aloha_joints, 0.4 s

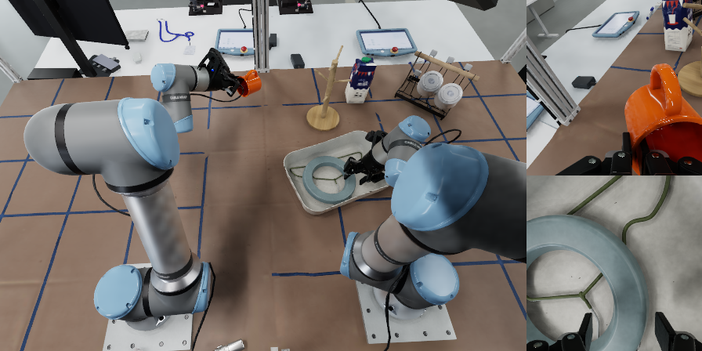R joints 67 -94 143 -136 -73 -7, 372 -302 50, 6 28 -96, -27 -92 -28, 58. L joints -88 -114 -107 -5 48 53, 695 91 234, 55 -64 -54, -83 -48 -28, 9. Camera -121 24 940, 51 0 -86, -4 -100 -2
[-1.534, -1.993, -1.874, -0.083, 0.836, 0.920, 0.11, 1.170, -1.647, 2.493, -2.381, -1.279, -0.129, 0.66]

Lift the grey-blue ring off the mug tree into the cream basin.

[-1.534, -1.993, -1.874, -0.083, 0.836, 0.920, 0.00, 1.107, -1.814, 2.428, -2.133, -1.282, -0.194, 0.67]
